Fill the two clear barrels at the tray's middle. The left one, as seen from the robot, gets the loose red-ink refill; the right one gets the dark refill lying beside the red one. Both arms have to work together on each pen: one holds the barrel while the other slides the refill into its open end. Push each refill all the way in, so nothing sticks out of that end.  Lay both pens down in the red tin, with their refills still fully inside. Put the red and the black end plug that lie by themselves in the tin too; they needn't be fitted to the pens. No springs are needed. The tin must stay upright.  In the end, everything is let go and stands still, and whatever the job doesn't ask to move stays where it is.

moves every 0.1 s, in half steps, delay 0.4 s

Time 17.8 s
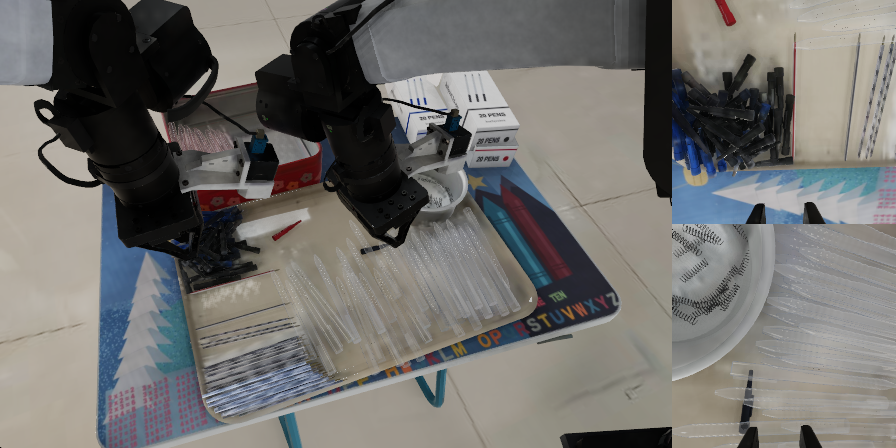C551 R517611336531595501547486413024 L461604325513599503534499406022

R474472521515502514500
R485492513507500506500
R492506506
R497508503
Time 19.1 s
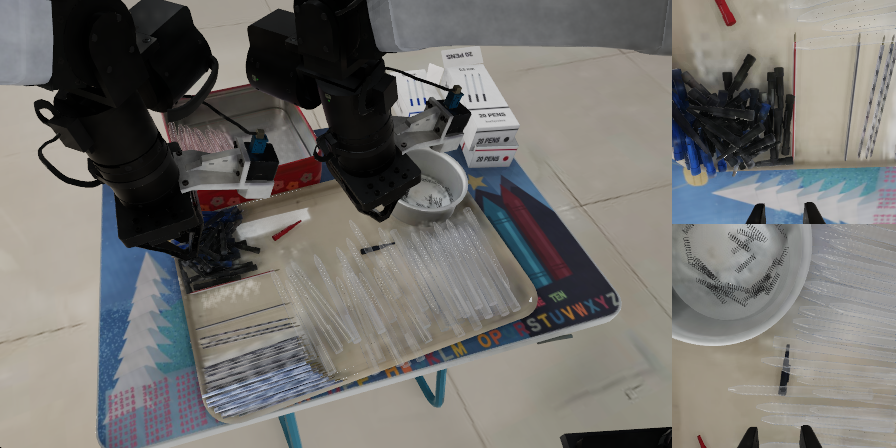C551 R512604340522597510546499411024 L461604325513599503534499406022

hold
R502518500499506506500
R502536499496510509500
R501556496492514515500
R499560496492516517500
R494554499493516519500
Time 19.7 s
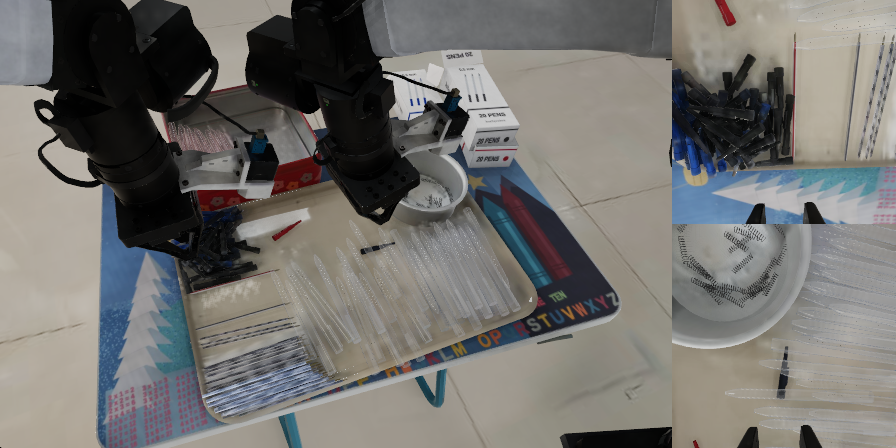C551 R512605340522597510546498411024 L461604325513599503534499406022

R490544500495514519500
R488536497496512518500
R488530497497510514500
R490526498497508512500
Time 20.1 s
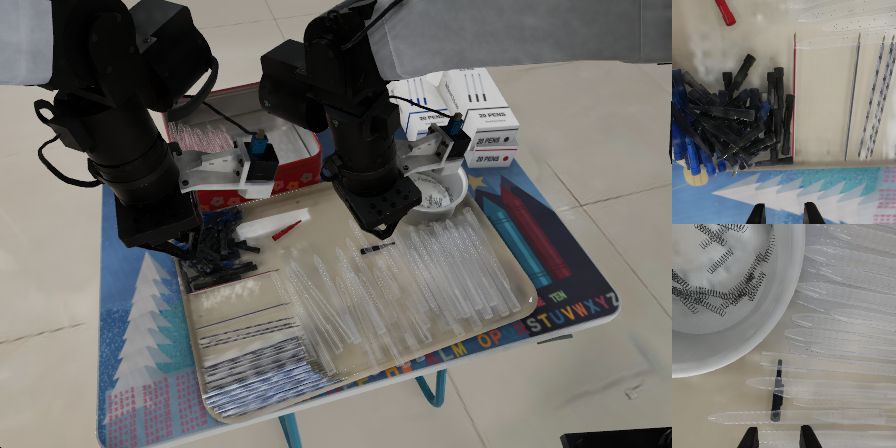C551 R514613339520598506541497409024 L461604325513599503534499406022

R495524497496508507500
R499528494496508507500
R499526494495506505500
R502526492495506503500
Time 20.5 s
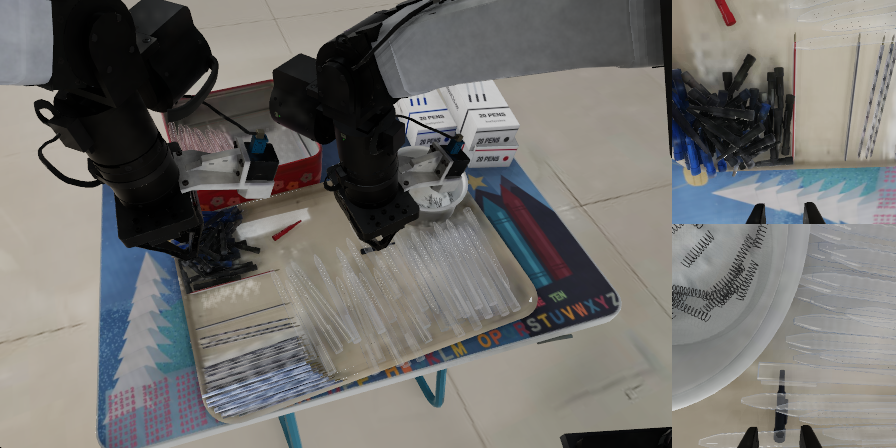C551 R512617339514599505539499408024 L461604325513599503534499406022

R499522494495504503500
R501518494495504503500
R502516492495504503500
R504514491495504503500
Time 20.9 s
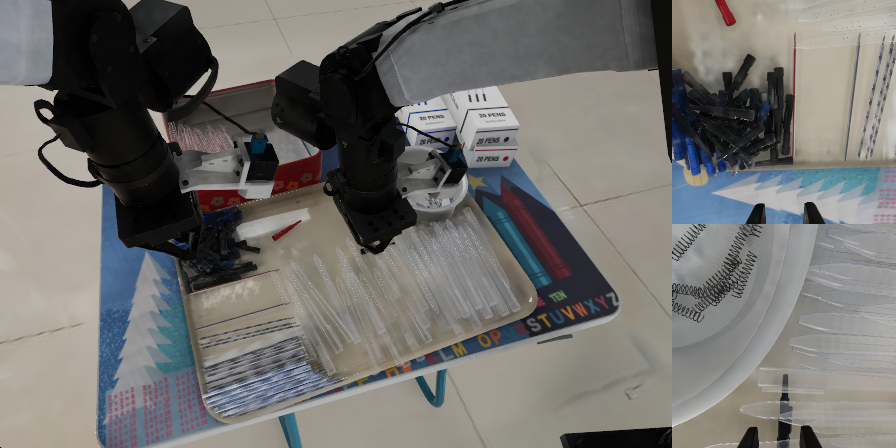C551 R512619339513599505538499407024 L461604325513599503534499406022

R504514491493504502500
R504512491493504502500
R504510493495504503500
R504510493496504501500
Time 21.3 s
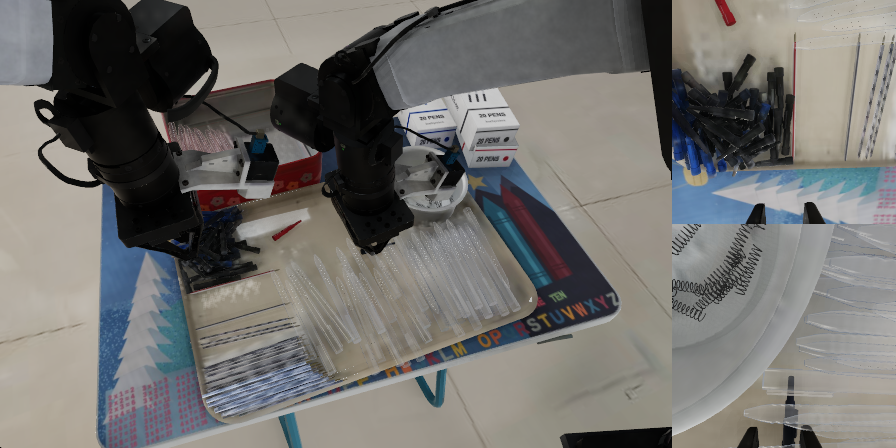C551 R512621340513599505538500407024 L461604325513599503534499406022

R501506494
R501504494
R503502497
R503504497
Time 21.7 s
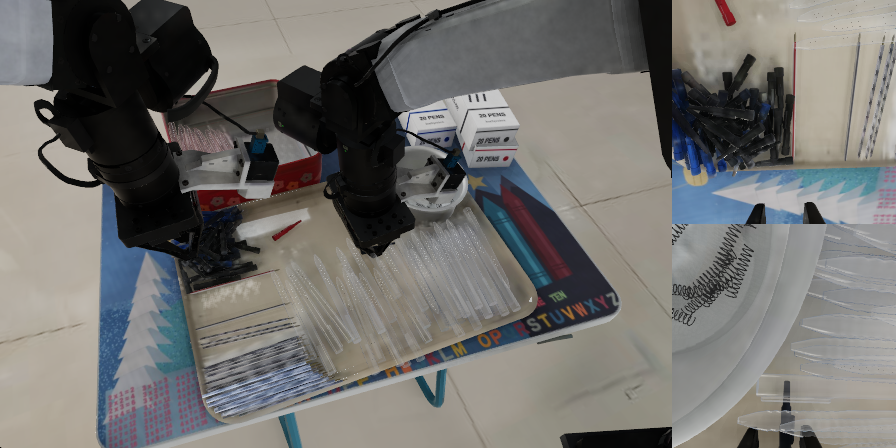C551 R512621339512599504537499407024 L461604325513599503534499406022

R503502497
R503502497
R503502497
R503504497
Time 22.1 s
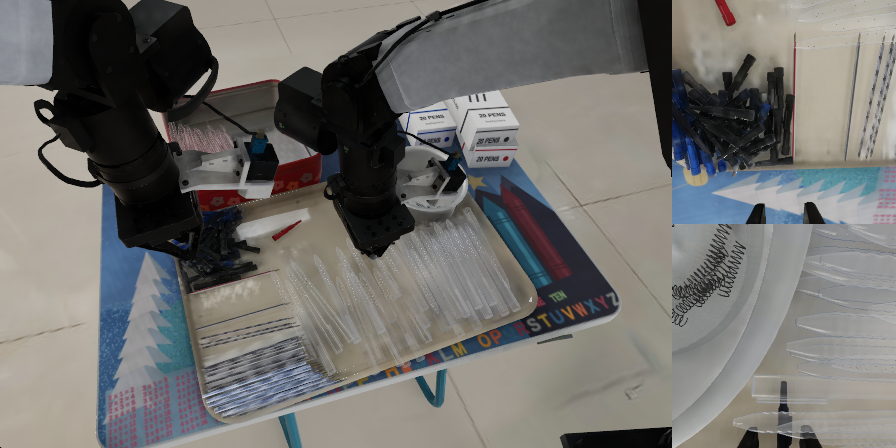C551 R512622339512599503536499407024 L461604325513599503534499406022

R503502497
R503502497
R503502497
R503502497
R503502497
R502502499
R503502497
R503502497
R503502497498500500476
R503502497498500500476
R505502495499500498491
R505502495499500498495
R505502495499500498495
R505502495499500498495
R505502495
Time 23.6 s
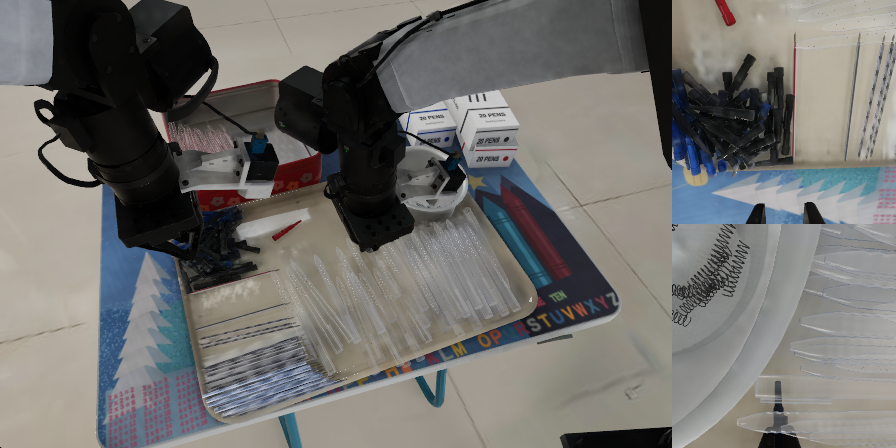C551 R512622340511599504535500406006 L461604325513599503534499406022

R505502495
R505502495
R505502495
R505502495
R503502495
R503502495
R503502495
R505502495
R505502495
R505502495
R503502495
R505502495
R503496495
R505488495
R503468495499496498495
R503448495501492496495
R503424497503478495495
R499402506511466496495
R495386511517454498495
R490376516523446499495
R486372523527440500495
R488376526527438498495
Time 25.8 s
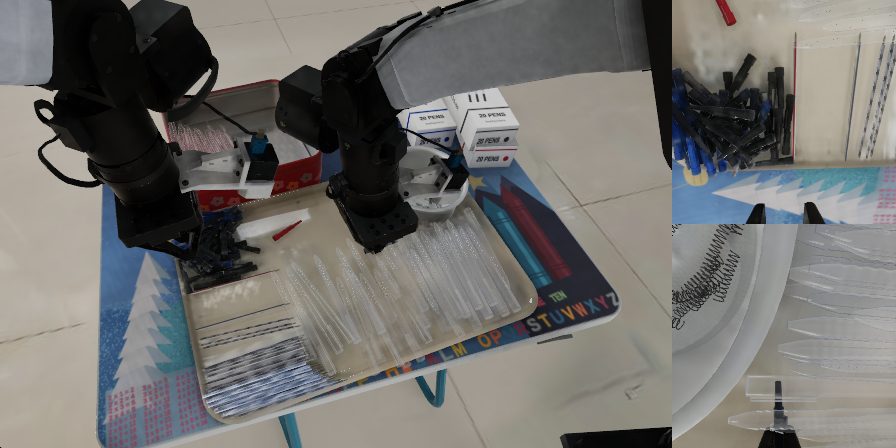C551 R514619338514599501539495408006 L461604325513599503534499406022

R481388535530438497495
R473398543530438497495
R462410555532438497495
R454418565532438497495
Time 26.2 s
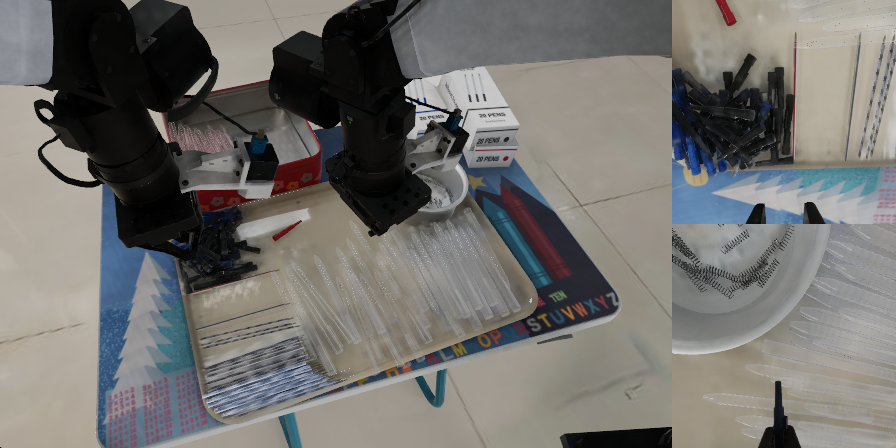C551 R513608338514599508558498418006 L461604325513599503534499406022

R448426570533438498495
R443436573534438496495
R439452576532438495495
R431458580532438495495
